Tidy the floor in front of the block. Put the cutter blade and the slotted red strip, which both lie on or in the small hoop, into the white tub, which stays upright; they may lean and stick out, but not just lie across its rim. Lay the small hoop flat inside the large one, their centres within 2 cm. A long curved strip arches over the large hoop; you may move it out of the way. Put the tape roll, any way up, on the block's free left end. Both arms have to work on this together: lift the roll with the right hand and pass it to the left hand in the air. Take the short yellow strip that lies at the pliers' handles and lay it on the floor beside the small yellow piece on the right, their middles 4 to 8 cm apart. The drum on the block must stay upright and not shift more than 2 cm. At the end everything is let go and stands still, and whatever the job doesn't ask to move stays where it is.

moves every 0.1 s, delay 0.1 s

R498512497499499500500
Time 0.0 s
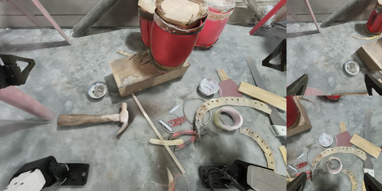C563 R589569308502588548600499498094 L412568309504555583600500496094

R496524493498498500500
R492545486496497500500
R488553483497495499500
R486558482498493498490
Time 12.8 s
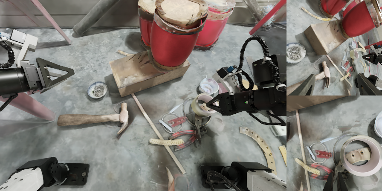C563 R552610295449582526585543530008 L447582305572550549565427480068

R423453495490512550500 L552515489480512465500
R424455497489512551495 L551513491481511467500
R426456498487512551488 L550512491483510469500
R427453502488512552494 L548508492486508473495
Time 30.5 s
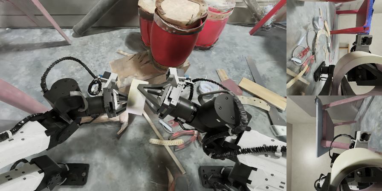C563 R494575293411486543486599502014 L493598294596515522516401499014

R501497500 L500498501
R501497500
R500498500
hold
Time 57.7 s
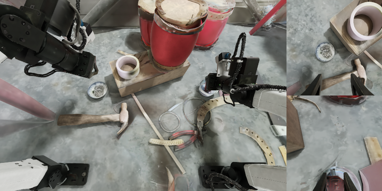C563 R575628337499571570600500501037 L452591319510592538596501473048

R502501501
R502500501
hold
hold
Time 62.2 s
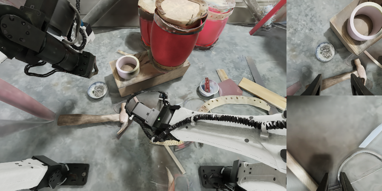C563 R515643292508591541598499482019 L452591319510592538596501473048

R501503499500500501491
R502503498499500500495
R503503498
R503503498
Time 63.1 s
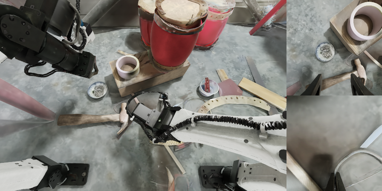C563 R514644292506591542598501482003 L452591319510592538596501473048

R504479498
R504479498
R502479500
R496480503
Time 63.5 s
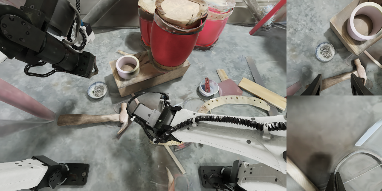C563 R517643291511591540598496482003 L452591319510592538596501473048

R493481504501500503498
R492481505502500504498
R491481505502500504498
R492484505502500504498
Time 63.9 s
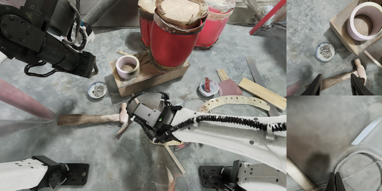C563 R516641291510591540598497482003 L452591319510592538596501473048

R495491503
hold
hold
hold
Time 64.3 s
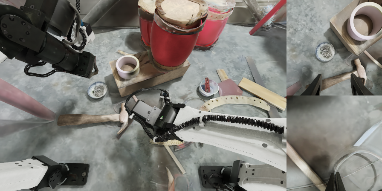C563 R515638292508591541598499482003 L452591319510592538596501473048

hold
hold
R510501504499503502498
R521502508499507504498
R535503513499511507498
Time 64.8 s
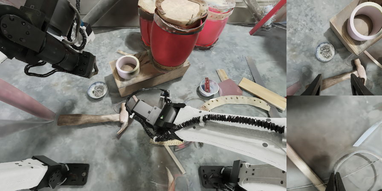C563 R517638293508591540598500479003 L452591319510592538596501473048

R544506514499513508498
R541508514500510507498
R535508514500506507498
R527508514501501506498
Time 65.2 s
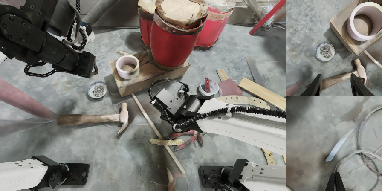C563 R533638298510592538593504464003 L452591319510592538596501473048

R525507513501498505498
R521507512501496503498
R519507511501495502498
R516507511501495501498
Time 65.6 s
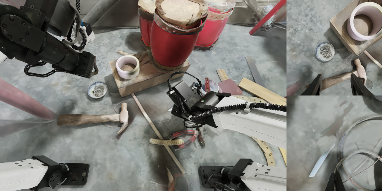C563 R542639301509592537592506462003 L452591319510592538596501473048

R516507510501496501498
R513508509501496499498
R512509507501497497498
R509511506501497495498
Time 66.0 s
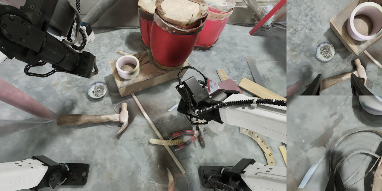C563 R548640305510592537593505464003 L452591319510592538596501473048

R510514505501498493498
R509514504501498493498
R508512503501499494498
R507510502502500496514
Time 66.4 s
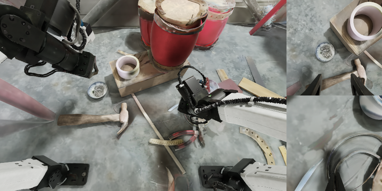C563 R549641305511592537594502466003 L452591319510592538596501473048

R506509502502500497511
R506509501501500497508
R506509501501501497500
R505508501
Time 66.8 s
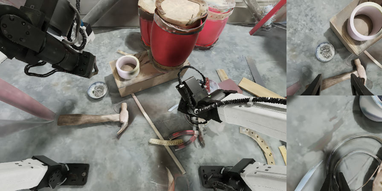C563 R549642306513592538594501466013 L452591319510592538596501473048

R504505501
R502502501
hold
hold
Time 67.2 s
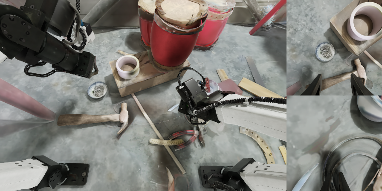C563 R550644306514591538594500466013 L452591319510592538596501473048

hold
hold
R500487498
R500472498
R487465488496484498500
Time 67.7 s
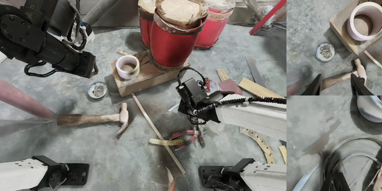C563 R551643306515591537594499466013 L452591319510592538596501473048

R474460480494470497500
R463470469490456495500
R457482459486449493500
R456490455484446493505
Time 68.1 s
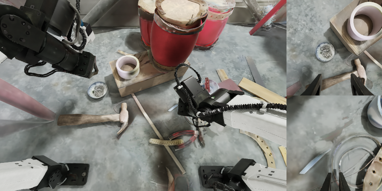C563 R544635301509592538599493492013 L452591319510592538596501473048

R455490455484445494505
R455490456484444495507
R454490456484444495500
R455493455483444494507
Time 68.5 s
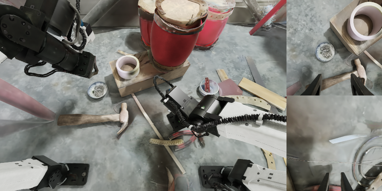C563 R530634288499596527585486551021 L452591319510592538596501473048

R456497453482444493506
R458498451481444492510
R459498450481444492507
R466497456483451494507
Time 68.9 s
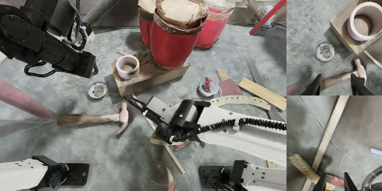C563 R518635278499599515549487586031 L452591319510592538596501473048

R473497461484459495500
R486495472488474497500
R493494479490485498500
R498493484492492499500
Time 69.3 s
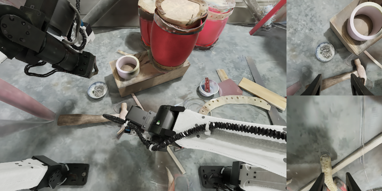C563 R510636270501600506514494599035 L452591319510592538596501473048

R498493486493495500500
R496493487493497501500
R496493487493498501500
R496494489494498501500
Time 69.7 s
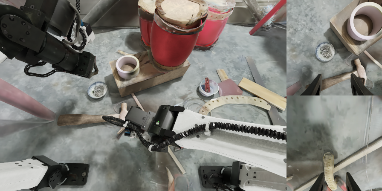C563 R510635269501600503510497599035 L452591319510592538596501473048

R498497491496499500500
R500499494
R501500497
hold
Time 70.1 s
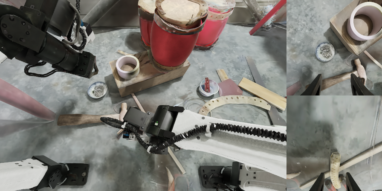C563 R509634266501600499508501600035 L452591319510592538596501473048

hold
R499500502
R499500502
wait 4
R495514503
R491526505
R491530505
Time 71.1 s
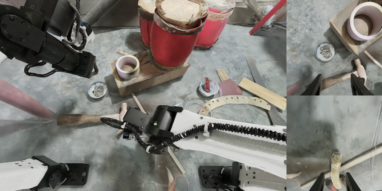C563 R509636266502600499508501600035 L452591319510592538596501473048

R493527504
R497517502502501503500
R500512501
R501508500
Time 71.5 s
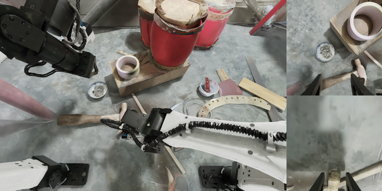C563 R507642267502600499508501600035 L452591319510592538596501473048

R502507500
R504507499500501500489
R505507499500501499489
R504505499500501499486
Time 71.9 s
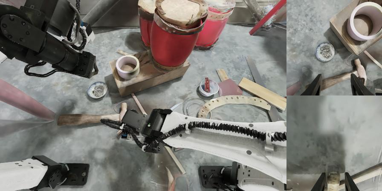C563 R507643267501600499508501600029 L452591319510592538596501473048

R502502500500501500492
R501501500500501500490
R501501500500501500492
R502487500500501500493
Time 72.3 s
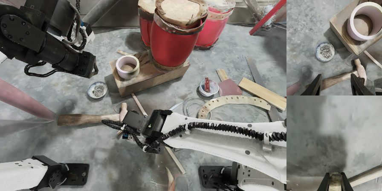C563 R507644267501600499508501600019 L452591319510592538596501473048

R503473500500501500493
R503460499
R503447499
R501453500
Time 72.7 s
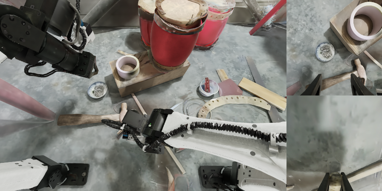C563 R508640267502600499509501600019 L452591319510592538596501473048

R503467499
R507482498
R506486498
R503486499
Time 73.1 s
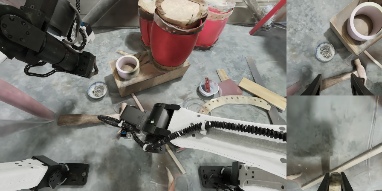C563 R508634267502600499509501600019 L452591319510592538596501473048

R500487500
R498489502
R499494501
hold
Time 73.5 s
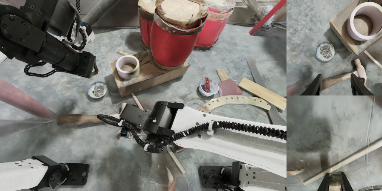C563 R508630267501600499509501600019 L452591319510592538596501473048

hold
hold
hold
R511498505500503500490
R524495510500507500490
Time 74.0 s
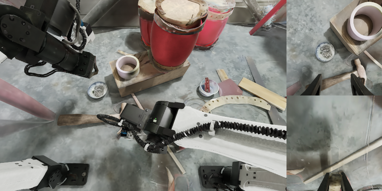C563 R508630267501600499510501600019 L452591319510592538596501473048

R543492515500513500504
R560493516499517498500
R568494514498519496490
R569495512497519496490
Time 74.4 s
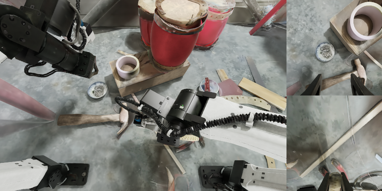C563 R523625274498600501529499596019 L452591319510592538596501473048

R569497510497519496504
R570498507496518496500
R569499504496518496490
R568500502496517496490
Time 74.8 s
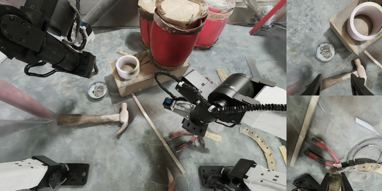C563 R544621281498600502555499584019 L452591319510592538596501473048

R568501499495517496504
R568501498495517497500
R567502496495518498490
R566503494495517498490
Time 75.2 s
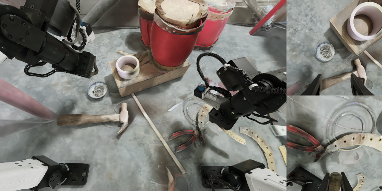C563 R567618284500600502576499565019 L452591319510592538596501473048

R564503493495517499504
R563502493496517499500
R563501494497518500490
R563500497497518500490
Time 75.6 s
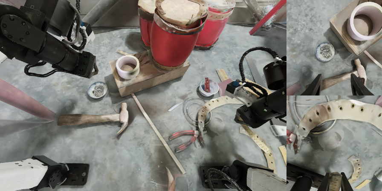C563 R589617283500600501592499540019 L452591319510592538596501473048

R564501498497519501504
R564503497498519501500
R564504496498520501490
R565504495499521500490
